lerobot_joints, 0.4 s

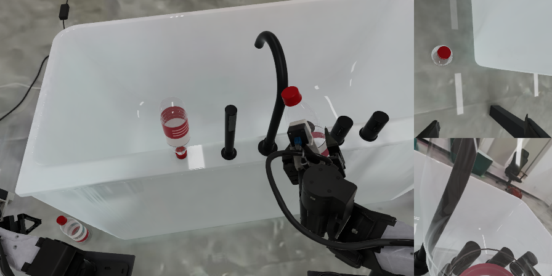R joints 55 59 20 26 58 -18, 274 -170 776, 99 -7 -11, -1 -87 49, 60. L joints 79 142 68 -30 32 68, 142 594 426, 47 -29 -83, 15 -90 40, 73. Camera -84 -4 1285, 56 8 -83, 9 -100 -4
{"right_j1.pos": 54.6, "right_j2.pos": 59.1, "right_j3.pos": 20.0, "right_j4.pos": 26.3, "right_j5.pos": 58.4, "right_j6.pos": -18.5, "right_grip.pos": 65, "left_j1.pos": 79.3, "left_j2.pos": 141.7, "left_j3.pos": 68.1, "left_j4.pos": -30.2, "left_j5.pos": 31.9, "left_j6.pos": 68.3, "left_grip.pos": 80}

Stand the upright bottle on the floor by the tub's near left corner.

{"right_j1.pos": 60.0, "right_j2.pos": 61.3, "right_j3.pos": 19.0, "right_j4.pos": 21.8, "right_j5.pos": 61.4, "right_j6.pos": -19.2, "right_grip.pos": 54, "left_j1.pos": 82.5, "left_j2.pos": 131.4, "left_j3.pos": 63.7, "left_j4.pos": -40.1, "left_j5.pos": 35.2, "left_j6.pos": 64.7, "left_grip.pos": 80}
